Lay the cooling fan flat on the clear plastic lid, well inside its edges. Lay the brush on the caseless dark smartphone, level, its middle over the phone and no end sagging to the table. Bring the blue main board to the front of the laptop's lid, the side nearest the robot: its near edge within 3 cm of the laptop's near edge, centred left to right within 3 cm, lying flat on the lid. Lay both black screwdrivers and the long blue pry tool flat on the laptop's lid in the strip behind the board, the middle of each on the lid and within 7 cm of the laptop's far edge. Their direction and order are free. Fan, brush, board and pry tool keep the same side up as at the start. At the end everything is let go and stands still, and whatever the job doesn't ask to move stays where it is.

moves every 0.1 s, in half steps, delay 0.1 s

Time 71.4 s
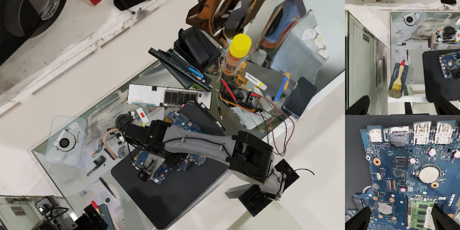C575 R497775289509600495421510561086 L440714239471589536578500562091

R536498468492500488500
R536498468492500488500
R536498468492500488500
R536498468492500488500
R534498471494502489500
R527500478494502489500
R523500483495502490500
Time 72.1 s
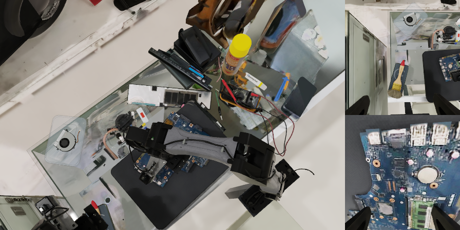C575 R498775287510599494421511560086 L440714239471589536578500562091

R522500484495502490500
R522500484495502490500
R522500484495502490500
R515490492495502490500
R508478499495500490500
R497472513498498493500
R477472533504496501500
R467484538506496508500
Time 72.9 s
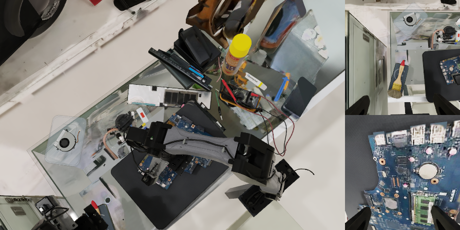C575 R501771285515598490422518560086 L440714239471589536578500562091

R465494543508494509500
R465500549509494511500
R460500555512494513500
R461500554512494513500
R462500546512494513500
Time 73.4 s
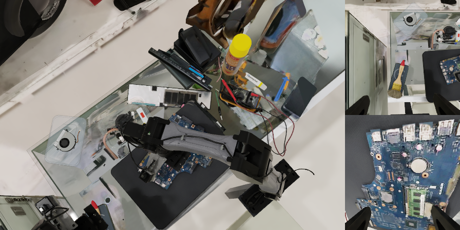C575 R499769288515598490421518558086 L440714239471589536578500562091

R463504548512494513500
R462506549514494512500
R461506554515494513500
R457506555517494515500
R459506552517496515500
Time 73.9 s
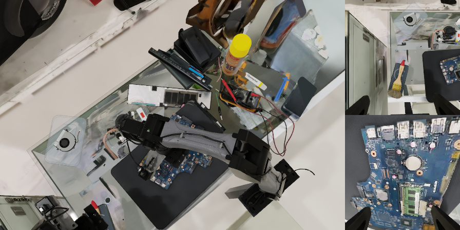C575 R498770290514599490419517556086 L440714239471589536578500562091

R461504551517496515500
R461504548517498515500
R461504548517498515500
R461504548517498515500
R459504547517498515500
R461504548517498515500
R459504547517498515500
R461504548517498515500
R459504547517500515500
R459504547517500515500
R459504547517500515500
R460504545517500515500
R459504547517500515500
